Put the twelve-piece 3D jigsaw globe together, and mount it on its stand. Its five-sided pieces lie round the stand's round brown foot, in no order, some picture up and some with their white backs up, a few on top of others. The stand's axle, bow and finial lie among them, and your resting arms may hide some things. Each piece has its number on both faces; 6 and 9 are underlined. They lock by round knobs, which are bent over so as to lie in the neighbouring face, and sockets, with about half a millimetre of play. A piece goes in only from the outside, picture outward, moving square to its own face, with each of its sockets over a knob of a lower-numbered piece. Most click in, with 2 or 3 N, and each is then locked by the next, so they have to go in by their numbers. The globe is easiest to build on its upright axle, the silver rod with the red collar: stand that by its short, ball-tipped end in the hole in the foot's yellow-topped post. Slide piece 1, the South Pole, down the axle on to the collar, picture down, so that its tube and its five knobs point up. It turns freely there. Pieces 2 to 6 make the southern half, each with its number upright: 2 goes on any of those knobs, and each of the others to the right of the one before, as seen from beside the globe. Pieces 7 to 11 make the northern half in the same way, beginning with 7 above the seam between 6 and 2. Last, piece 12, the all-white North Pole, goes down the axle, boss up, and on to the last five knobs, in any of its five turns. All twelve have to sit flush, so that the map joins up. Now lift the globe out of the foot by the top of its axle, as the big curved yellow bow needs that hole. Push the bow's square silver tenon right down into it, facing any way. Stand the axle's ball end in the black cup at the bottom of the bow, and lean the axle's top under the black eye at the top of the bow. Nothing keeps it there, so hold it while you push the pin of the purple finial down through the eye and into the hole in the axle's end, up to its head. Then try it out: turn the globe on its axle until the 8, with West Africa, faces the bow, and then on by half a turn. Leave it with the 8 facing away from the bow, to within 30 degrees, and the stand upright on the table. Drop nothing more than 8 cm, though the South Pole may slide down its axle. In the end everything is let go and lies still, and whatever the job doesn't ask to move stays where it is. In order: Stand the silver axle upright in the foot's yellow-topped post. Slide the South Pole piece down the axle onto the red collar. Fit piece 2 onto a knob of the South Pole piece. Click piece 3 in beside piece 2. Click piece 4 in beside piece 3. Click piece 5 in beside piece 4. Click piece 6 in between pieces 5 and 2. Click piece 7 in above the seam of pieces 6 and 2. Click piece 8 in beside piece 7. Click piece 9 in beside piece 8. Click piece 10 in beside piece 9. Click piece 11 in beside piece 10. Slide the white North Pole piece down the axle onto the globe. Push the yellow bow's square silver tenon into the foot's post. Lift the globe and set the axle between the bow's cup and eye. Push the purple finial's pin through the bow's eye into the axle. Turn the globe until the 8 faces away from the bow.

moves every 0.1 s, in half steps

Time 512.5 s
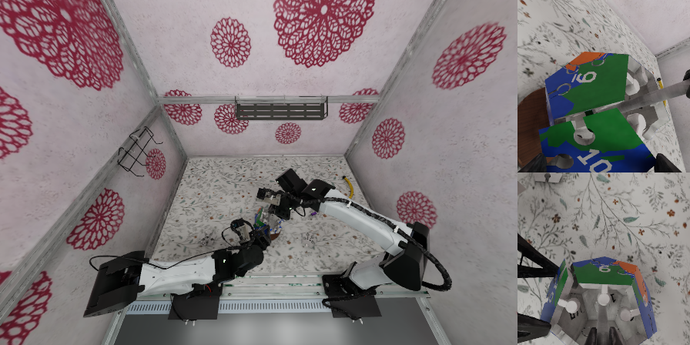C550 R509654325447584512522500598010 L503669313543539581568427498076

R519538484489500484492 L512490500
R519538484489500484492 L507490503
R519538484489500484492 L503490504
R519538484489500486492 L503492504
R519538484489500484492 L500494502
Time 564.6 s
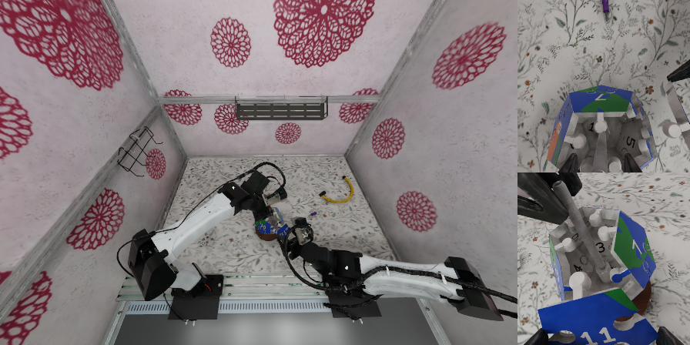C550 R524666307446546570584528547076 L511655324551585515529500404034

hold
L500502500498496500467
L500502500498496500467
L500502500498498500486
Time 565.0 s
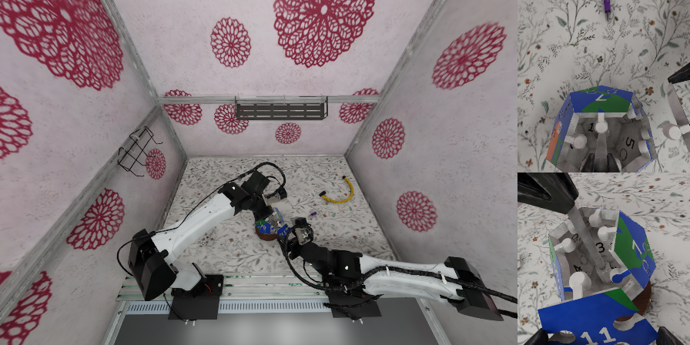C550 R524666307446546570584528547076 L511655324551585515531499405009

L500502500500500500492
L500502500500500500492
L500502500500500500492
L495510495496500503492
L491516494495500505492
L488520490493500507492
L488520490493500507492
L486526488492500510492
L483530485490500510492
L481536483488500512492
L478540480486500515492
L478540480486500515492
L478540480486500515492
L478540480486500515492
L478540480486500515492
L478540480486500515492
L478540480486500515492
L478540480486500515492
L478540480486500515492
R494504511 L478540480486500515492
R487508519502500500490 L478540480486500515492
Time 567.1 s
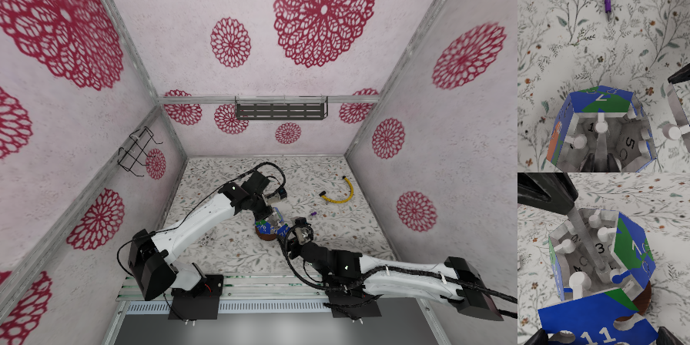C550 R524666308446546571584528546076 L511655324551585516531499405010

R484512523 L478540480486500515492
R483512515 L478540480486500515492
R480506512502494502490 L478540480486500515492
R477502508503492504490 L478540480486500515492
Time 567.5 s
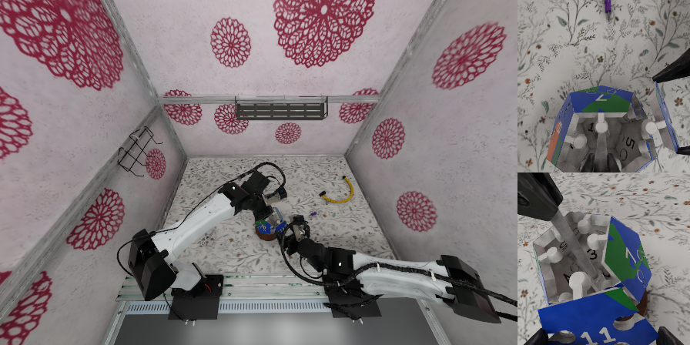C550 R523668312448545573586526545076 L511655324551585516531499405010

R478504510502492502490 L478540480486500515492
R481504508500492502490 L478540480486500515492
R481504506500492502490 L478540480486500515492
R482504503500492502490 L478540480486500515492
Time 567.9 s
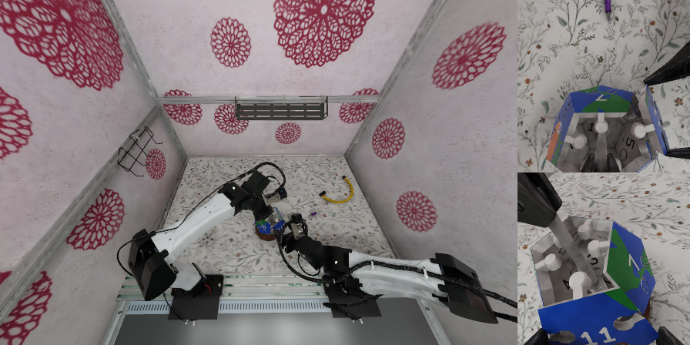C550 R521669314448544573585526545076 L511655324551585516531499405010

R484504501498492500490 L478540480486500515492
R487502498498494500490 L478540480486500515492
R489500498498494500490 L478540480486500515492
R489500496498494500490 L478540480486500515492
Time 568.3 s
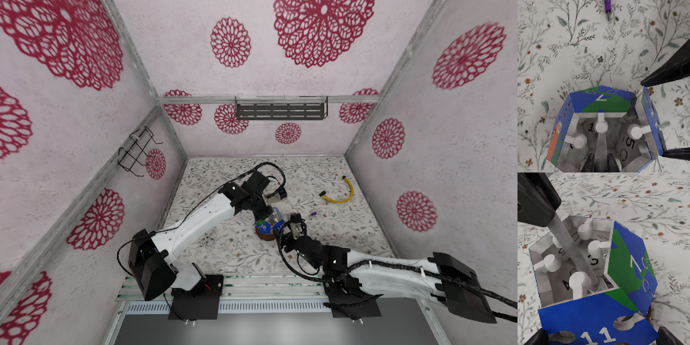C550 R521669314448544573585526546076 L511655324551585516531499405010

R489500496498494502490 L478540480486500515492
R489498498 L478540480486500515492
R494498499 L478540480486500515492
R496498501 L478540480486500515492
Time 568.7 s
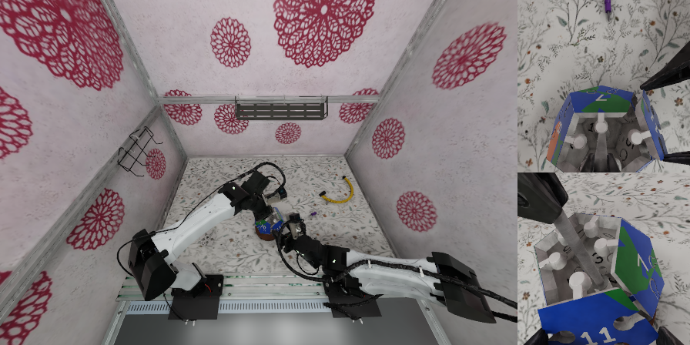C550 R520670314446545571584527547076 L511655324551585516531499405010

L478540480486500515492
L478540480486500515491
L478540480486500515492
L478540480486500515492
R500498500 L478540480486500515492
R498496498 L478540480486500515492
R498496500500502502490 L478540480486500515492
R501496504 L478540480486500515492
R501496504 L478540480486500515492
R499496504 L478540480486500515492
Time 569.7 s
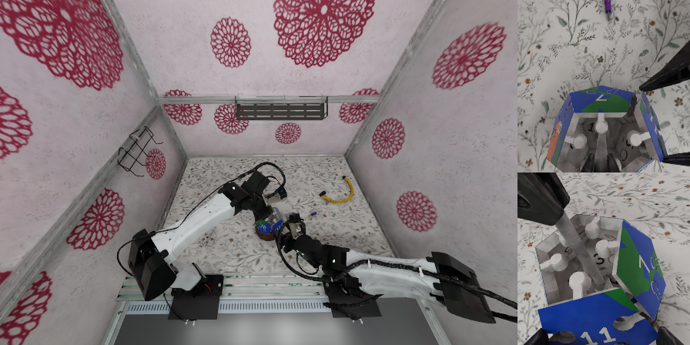C550 R520669314445544571584527547076 L511655324551585516531499405010

R498498502 L478540480486500515492
R499498504 L478540480486500515492
R498498502 L478540480486500515492
R498498502 L478540480486500515492
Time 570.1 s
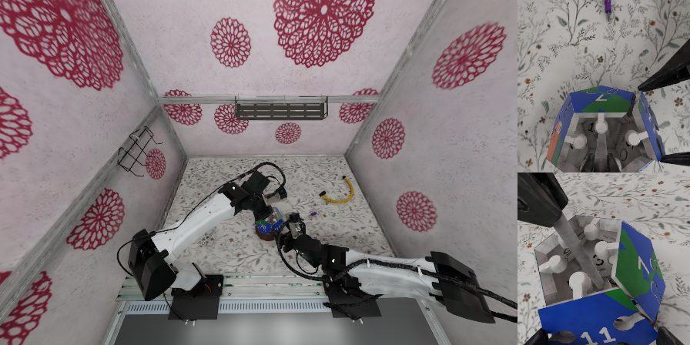C550 R520670314445544571584527547076 L511655324551585516531499405010

R496498503 L478540480486500515492
R496498503 L478540480486500515492
R496498503 L478540480486500515492
R496498503 L478540480486500515491
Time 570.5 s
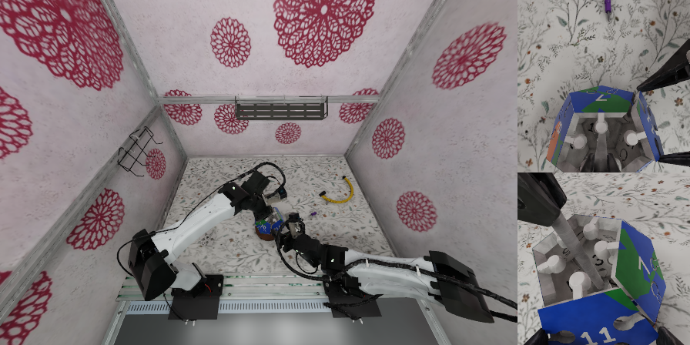C550 R519670314446544571584527547076 L511655324551585516531499405010

R496496503 L478540480486500515492
R498496502 L478540480486500515492
R498496500 L478540480486500515492
R498496500 L478540480486500515492
R498496500 L478540480486500515492
R498496500 L478540480486500515492
R498496500 L478540480486500515492
R498496500 L478540480486500515492
R498496500 L478540480486500515492
R498496500 L478540480486500515492
L478540480486500515491
R498496500 L478540480486500515492
L478540480486500515492
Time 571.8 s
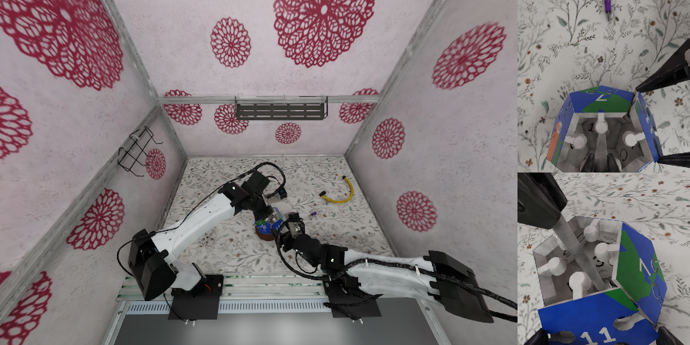C550 R519670315446544571584528547076 L511655324551585516531499405010

L478540480486500515491
L478540480486500515492
L478540480486500515492
R498502500 L478540480486500515492
R498502502 L478540480486500515492
R497502505 L478540480486500515492
R497504505 L478540480486500515492
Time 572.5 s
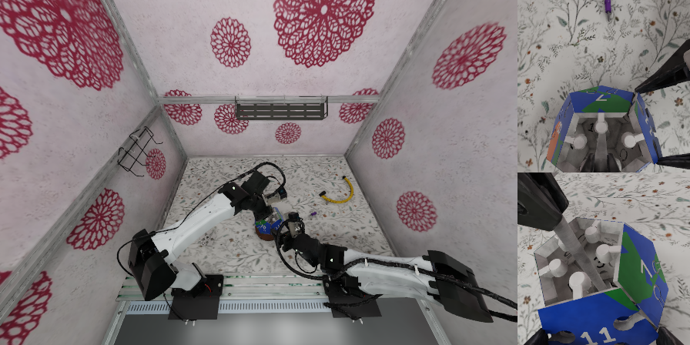C550 R519670315445544571584528547076 L511655324551585516531499405010

R497504505 L478540480486500515492
L478540480486500515492
L478540480486500515492
L478540480486500515492
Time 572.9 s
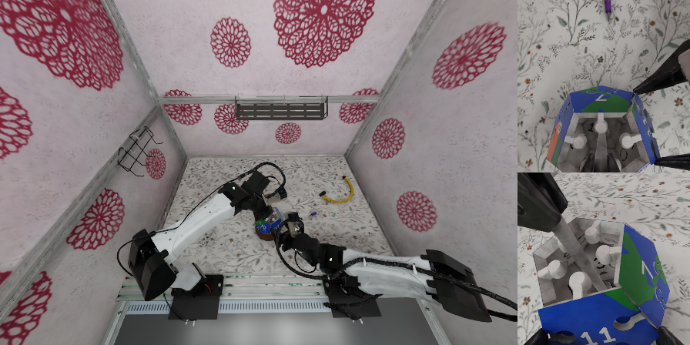C550 R518670315445544571584528547076 L511655324551585516531499405010

L478540480486500515492
L478540480486500515492
L478540480486500515492
L478540480486500515492
L478540480486500515492
L478540480486500515492
L478540480486500515492
L478540480486500515492
L478540480486500515492
L478540480486500515492
L478540480486500515492
L478540480486500515492
R500500498500500500514 L478540480486500515492
R500500498500500500512 L478540480486500515492
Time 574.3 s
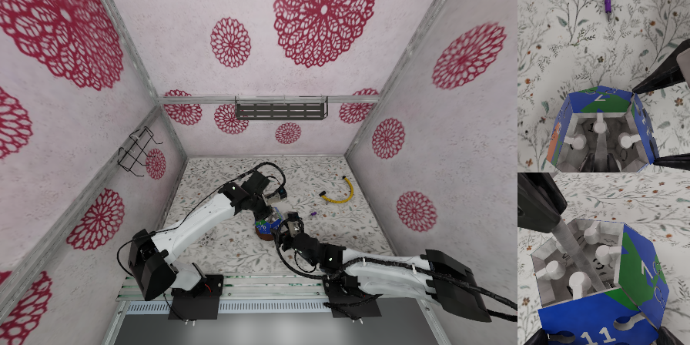C550 R518670316445544571584528547082 L511655324551585516531499405010

R500500498500500500511 L478540480486500515491
L478540480486500515491
L478540480486500515492
L478540480486500515492
R508496490 L478540480486500515492
R513492481 L478540480486500515492
R520488476 L478540480486500515492
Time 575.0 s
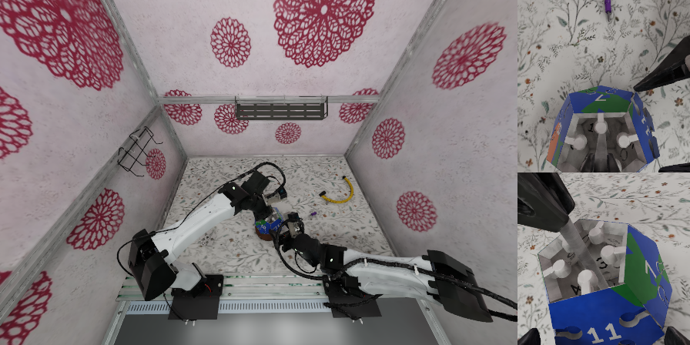C550 R518669314444543571583528548087 L511655324551585516531499405010

R528486474 L478540480486500515492
R524508477495502497500 L478540480486500515492
R521532480493502493500 L478540480486500515492
R518540486494504491460 L478540480486500515492
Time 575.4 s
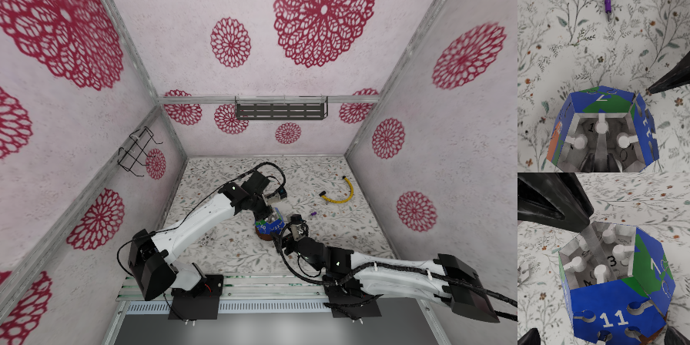C550 R519666311441542570581531550078 L511655324551585516531499405010

R519538490494504489460 L478540480486500515492
R519534494496506491460 L478540480486500515492
R520530498496506491460 L478540480486500515492
R518528499498506490462 L478540480486500515492
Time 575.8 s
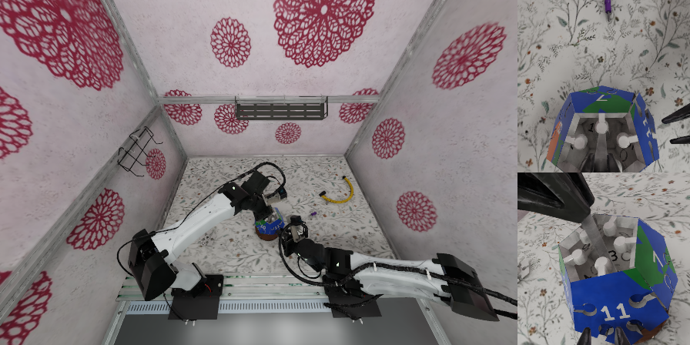C550 R519667310442543569581531549009 L511655324551585516531499405010

R518528499498504490483 L478540480486500515492
R518526499498504490500 L478540480486500515492
R514518499499502494500 L478540480486500515492
R506508499 L478540480486500515491
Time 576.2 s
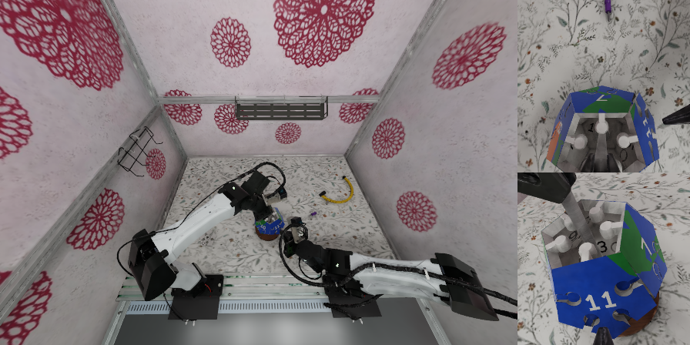C550 R521671310445546570583528548000 L511655324551585516531499405010

R496506509 L478540480486500515492
R489506518500502502500 L478540480486500515492
R484508523 L478540480486500515492
R480500524 L478540480486500515492
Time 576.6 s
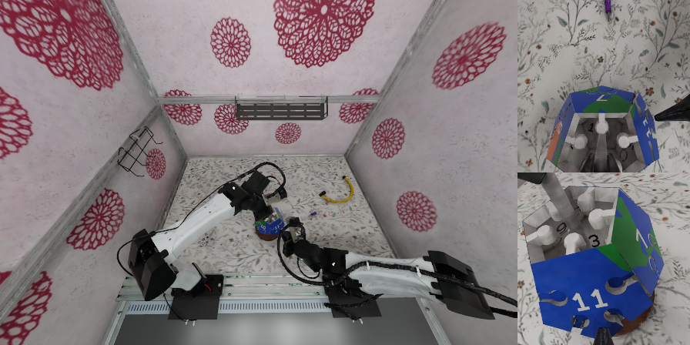C550 R521674311448548570585525546000 L511655324551585516531499405010

R479490518501498508500 L478540480486500515492
R478484512502496510500 L478540480486500515491
R479480508504494509500 L478540480486500515491
R481480506503494507500 L478540480486500515491
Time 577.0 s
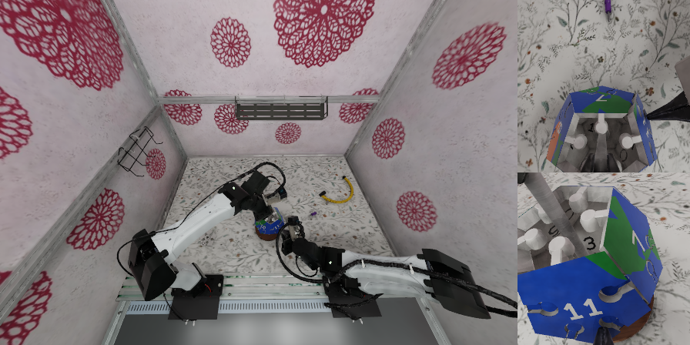C550 R520675313448548571586526545000 L511655324551585516531499405010

R483482505503494507500 L478540480486500515492
R485484505501494506500 L478540480486500515492
R485484505501494506500 L478540480486500515492
R486486503501494506500 L478540480486500515492
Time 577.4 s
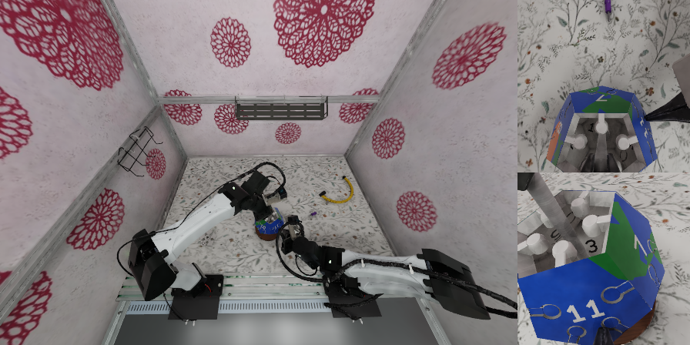C550 R520675313447547570585527545000 L511655324551585516531499405010

R486484499503494506500 L478540480486500515492
R487484496503496506500 L478540480486500515492
R494484491 L478540480486500515492
R502484487 L478540480486500515492
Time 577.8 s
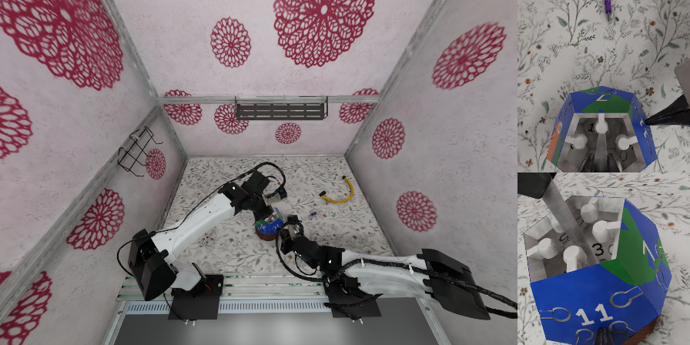C550 R519674313445546570584528547000 L511655324551585516531499405010

R508484486 L478540480486500515492
R511484484 L478540480486500515492
R517490485 L478540480486500515492
R522496486497504496500 L478540480486500515492
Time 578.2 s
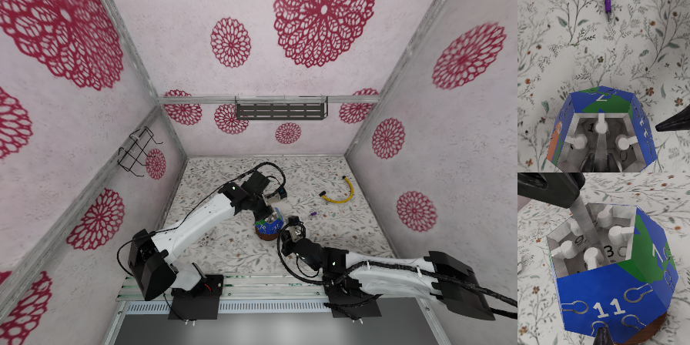C550 R518670311442544569582530550000 L511655324551585516531499405010

R522500490497506494500 L478540480486500515492
R519502494497506494500 L478540480486500515492
R516504497499506496500 L478540480486500515492
R512502500500506498500 L478540480486500515492
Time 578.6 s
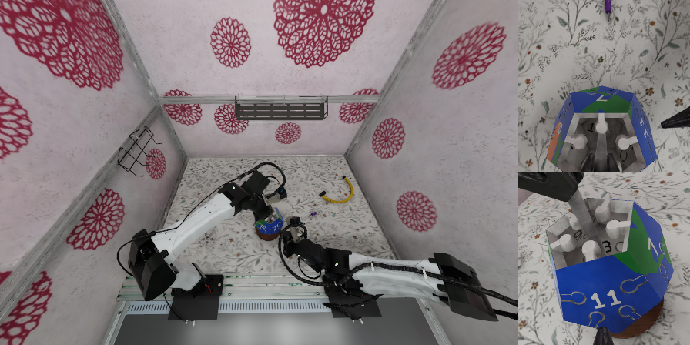C550 R520671310443545568582528550000 L511655324551585516531499405010

R510500500500506498500 L478540480486500515492
R510500500500506498500 L478540480486500515492
R510500500 L478540480486500515492
R506498501 L478540480486500515492
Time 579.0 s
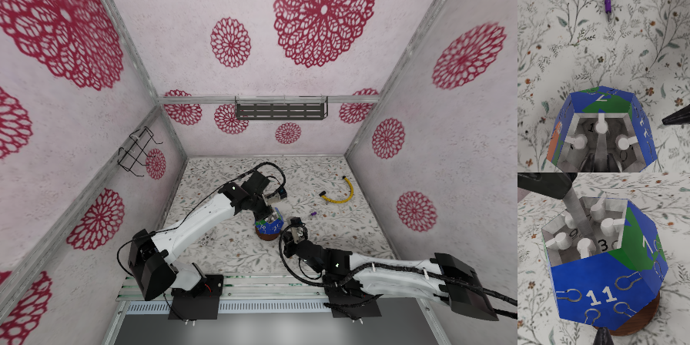C550 R521671310444546569583528548000 L511655324551585516531499405010

L478540480486500515492
L478540480486500515492
L478540480486500515492
R498496500 L478540480486500515492
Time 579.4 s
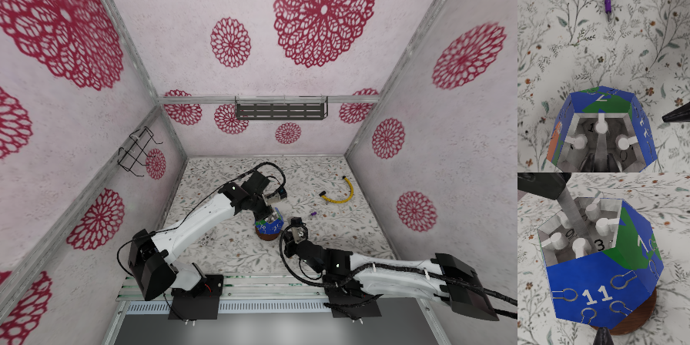C550 R521671310445546570584528547000 L511655324551585516531499405010

R498496498 L478540480486500515492
R498498498 L478540480486500515492
L478540480486500515492
L478540480486500515491
L478540480486500515492
L483530485490500510492
L488520490493500507492
L495510495496500503491
L500500500500500500492
L500502500500500500522
L500502498498500500522
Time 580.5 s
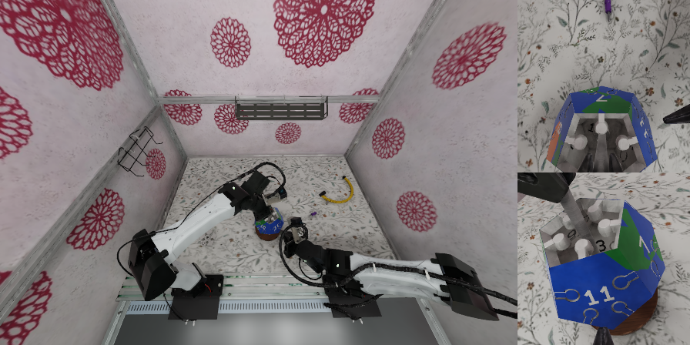C550 R521670310445546570583528548000 L511655324551585516531499405021

L498502498498500500517
L500498500
L498498498
L500498498
L494490499
L488482500
L481472497
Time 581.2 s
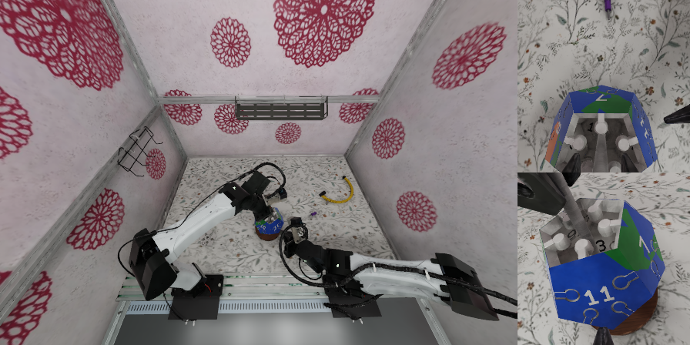C550 R521670310445546570583528548000 L511656324550585515532498405030

L476460492
R513490483 L470446493
R528478466 L468436494
R527480471 L460442495505500495500
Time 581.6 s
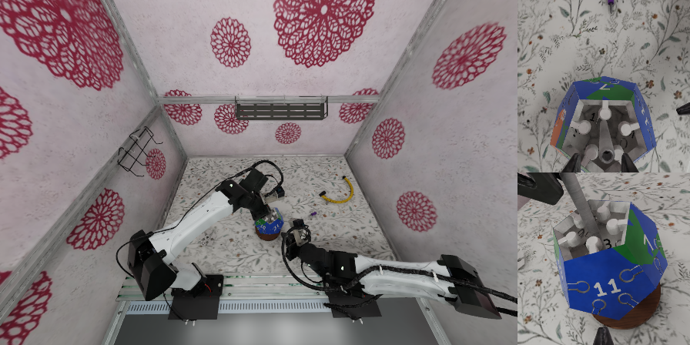C550 R522667306442544569581530550000 L508653324548586515533498406030

R524496487 L455452498505500495500
R516516501498506490500 L436470506504498497500
R513522502498504490500 L421486513502496500500
R508518500499504492500 L419498511500498502500
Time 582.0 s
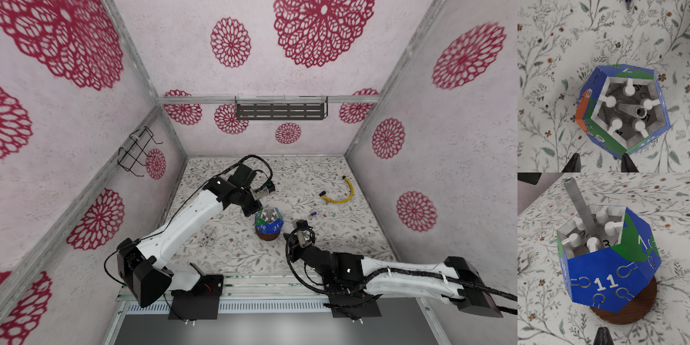C550 R524666305443544570582530549000 L500650328548586519538499407030

R506514501499502494500 L415508502498498502500
R504512501 L416510497498500502500
R502508502 L413510494498498502500
R502506502 L415508490500498500505
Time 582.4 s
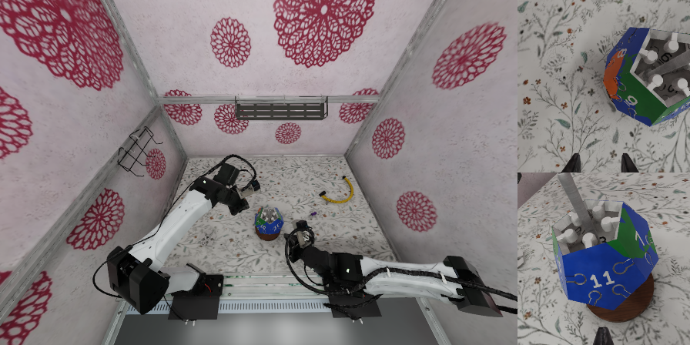C550 R524667305444545570583528548000 L484654331543588522545500411031

R502504502 L416510485500498500505
L415512481498498500500
L419512479498498498500
L420514472498498498500
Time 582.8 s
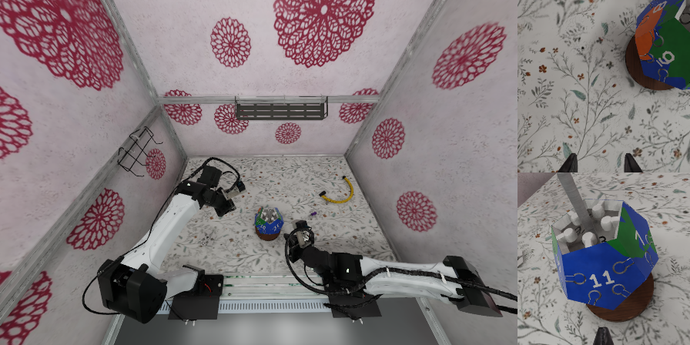C550 R524667305445545570583528548000 L469658332539589524552500415034

L423516468498498498500
L426516461499498496500
L429518456499498496500
L430520454499496494500
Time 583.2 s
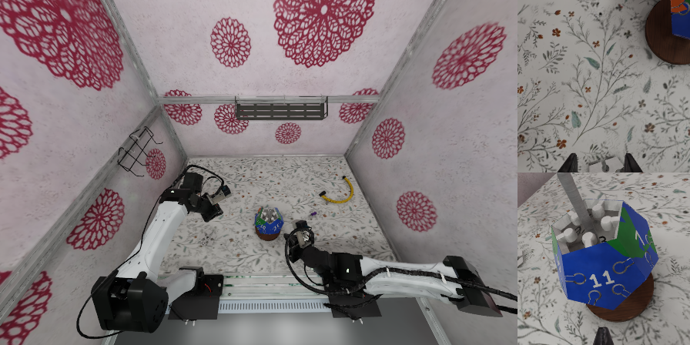C550 R524667305445545570583528548000 L455662329537589527559500419034

L435520449501496494505
L441522444500494492505
L444522439500496492500
L451524436502494491500
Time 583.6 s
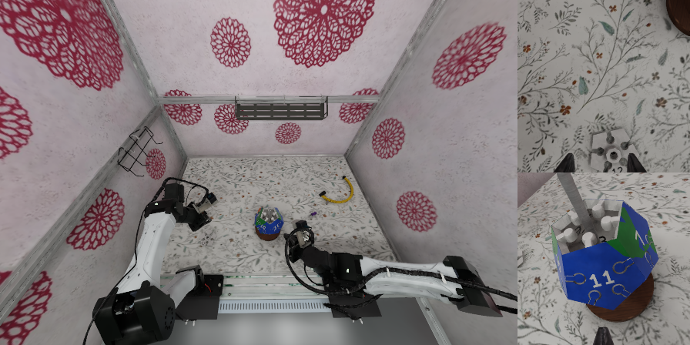C550 R524667305445545570583528548000 L442667322534589530567500426038

L457526433502492491500
L464528429504492489500
L472530428506490489500
L480534428508488488500
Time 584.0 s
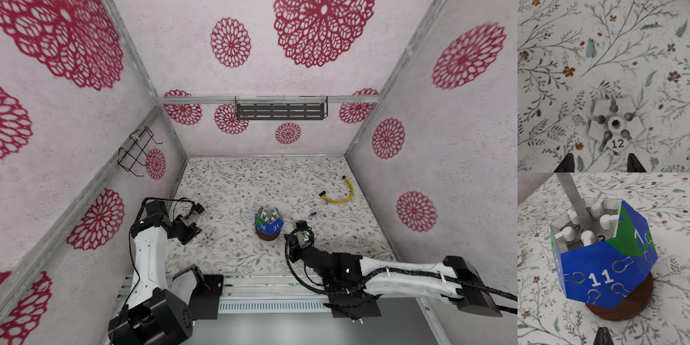C550 R524668305445545570583528548000 L432674312531588536576500435038

L491532432510490488500
L502524447510494488500
L511518461510498488500
L523518479510502488500
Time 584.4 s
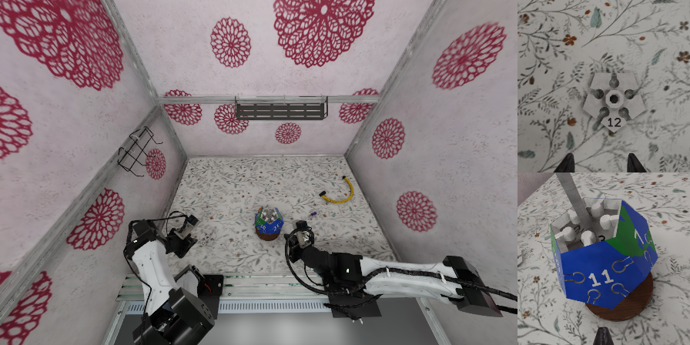C550 R524667305445545570583528548000 L428679305528587541582501443038

L529520491508504488500
L528510497508506490500
L522506506509504492500
L522504510509504492500
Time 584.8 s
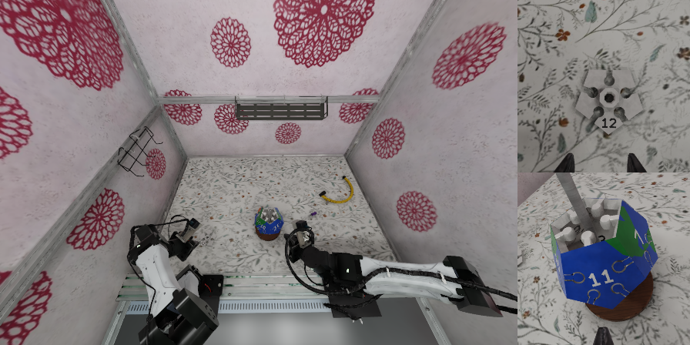C550 R524667305445545570583528548000 L429683304528586543582502442038

L525506512506504491500
L525506512506502491500
L521506512504500491500
L520506510504498491500
